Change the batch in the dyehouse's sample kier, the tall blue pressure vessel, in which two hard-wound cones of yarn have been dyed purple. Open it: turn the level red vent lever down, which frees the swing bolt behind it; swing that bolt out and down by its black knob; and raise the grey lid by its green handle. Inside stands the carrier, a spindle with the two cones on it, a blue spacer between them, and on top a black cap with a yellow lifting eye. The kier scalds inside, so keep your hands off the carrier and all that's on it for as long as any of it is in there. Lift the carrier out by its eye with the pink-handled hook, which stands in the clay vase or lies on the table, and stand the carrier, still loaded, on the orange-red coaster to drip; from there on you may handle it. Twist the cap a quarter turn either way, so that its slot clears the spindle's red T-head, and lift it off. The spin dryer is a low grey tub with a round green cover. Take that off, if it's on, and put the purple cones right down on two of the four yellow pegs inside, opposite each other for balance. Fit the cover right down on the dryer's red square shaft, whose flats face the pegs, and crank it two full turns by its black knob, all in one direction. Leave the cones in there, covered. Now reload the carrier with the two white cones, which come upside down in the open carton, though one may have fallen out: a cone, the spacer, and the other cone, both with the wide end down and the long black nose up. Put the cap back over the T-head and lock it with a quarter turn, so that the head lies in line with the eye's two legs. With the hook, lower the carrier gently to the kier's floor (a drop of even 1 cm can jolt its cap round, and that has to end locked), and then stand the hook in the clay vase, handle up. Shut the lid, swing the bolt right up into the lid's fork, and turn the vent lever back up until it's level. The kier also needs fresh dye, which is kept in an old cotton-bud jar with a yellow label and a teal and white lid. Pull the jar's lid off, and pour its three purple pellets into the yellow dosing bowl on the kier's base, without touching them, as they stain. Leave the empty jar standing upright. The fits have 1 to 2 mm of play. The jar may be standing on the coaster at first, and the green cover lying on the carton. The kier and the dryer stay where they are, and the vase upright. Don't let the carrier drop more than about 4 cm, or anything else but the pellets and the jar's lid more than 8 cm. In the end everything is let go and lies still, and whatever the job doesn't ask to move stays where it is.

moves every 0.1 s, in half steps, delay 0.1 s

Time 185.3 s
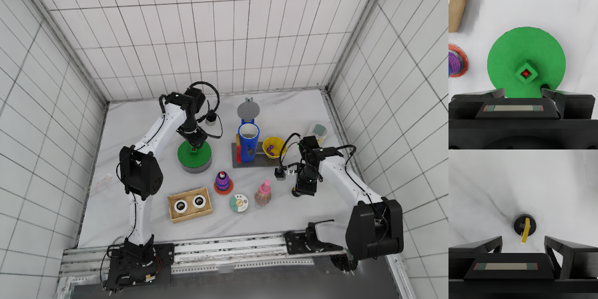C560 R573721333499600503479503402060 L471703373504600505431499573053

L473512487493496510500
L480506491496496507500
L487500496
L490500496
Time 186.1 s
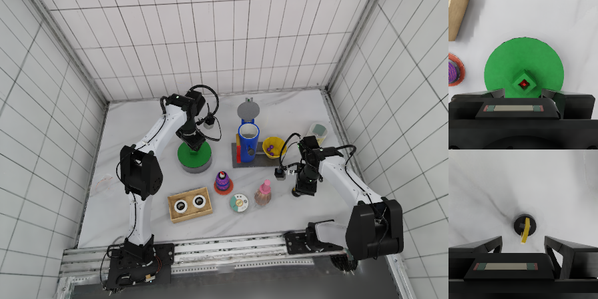C560 R573721333499600503479503402060 L468706371500600503431497572053

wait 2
L503502503
L504508504501500499500
L504514507504500499500
L504514507
L506512509
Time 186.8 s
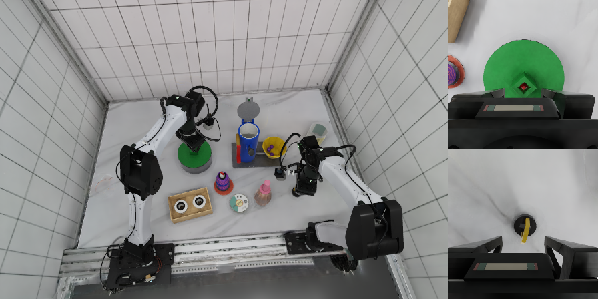C560 R573721333499600503479503402060 L467707371499600502430498572053

L507506513507500496500
L507508513507500496500
L507506513507500496500
L506508511506500497500
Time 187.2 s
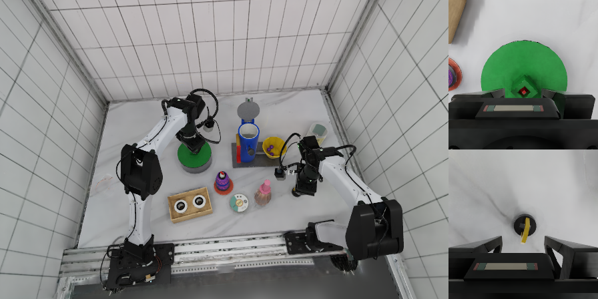C560 R573721333499600503479503402060 L467710371499600501430498572053

L506508511506500497500
L506510511506500497500
L506512509506500497500
L506512509
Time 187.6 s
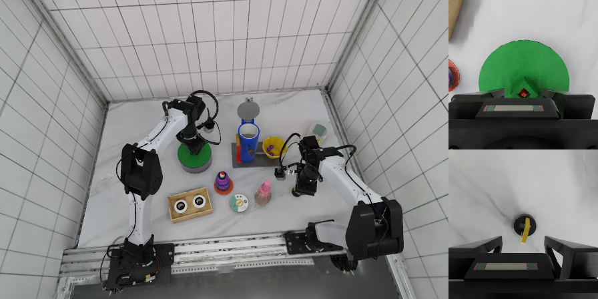C560 R573721333499600503479503402060 L467713371499600501430498572053

L504512507
L506510509506500497500
L506506509
L506498511506500497500
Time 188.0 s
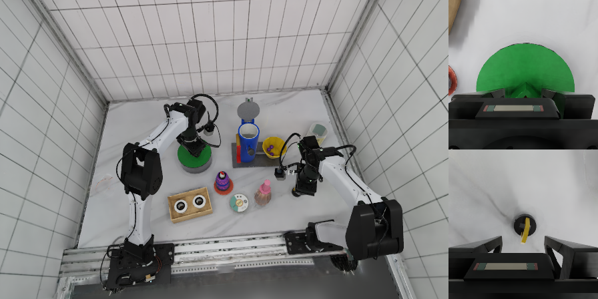C560 R573721333499600503479503402060 L467716370498600500430499572053

L504496510506502497500
L506494509
L506494509506502497500
L506494509
L506494509
